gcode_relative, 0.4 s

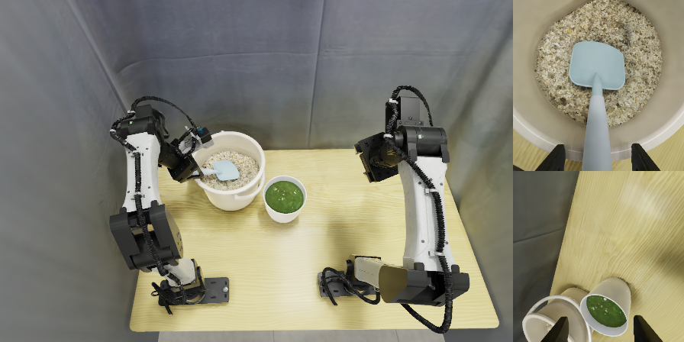R 246 -238 285, 41 8 -91, -85 -32 -41, 51. L 300 208 207, 17 -45 -88, -88 -48 7, 51. Camera -151 44 941, 51 -1 -86, -5 -100 -1

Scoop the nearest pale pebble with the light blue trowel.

T1 G91 G1 X0.0 Y0.0 Z0.0 A0.0 B0.0 C0.0 S51.4
T2 G91 G1 X2.5 Y-1.6 Z26.5 A0.0 B-0.2 C0.0 S52.1
